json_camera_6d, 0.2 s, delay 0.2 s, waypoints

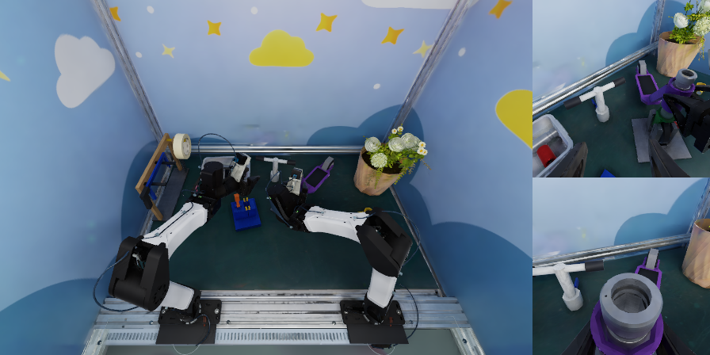R 122 23 869, 33 -55 76, 94 26 -23, 46. L -54 -12 821, 66 -35 66, 73 52 -45, 57. Camera 870, 0 -65 -76
{"right": {"position": [0.122, 0.023, 0.869], "rotation": [0.070, -0.792, -0.607, 0.940, 0.256, -0.226], "gripper": 0.046}, "left": {"position": [-0.054, -0.012, 0.821], "rotation": [0.188, -0.777, -0.601, 0.728, 0.521, -0.446], "gripper": 0.057}}

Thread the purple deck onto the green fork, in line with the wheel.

{"right": {"position": [0.121, 0.038, 0.893], "rotation": [0.076, -0.799, -0.596, 0.941, 0.255, -0.221], "gripper": 0.000}, "left": {"position": [-0.054, -0.013, 0.821], "rotation": [0.186, -0.774, -0.605, 0.727, 0.523, -0.446], "gripper": 0.058}}
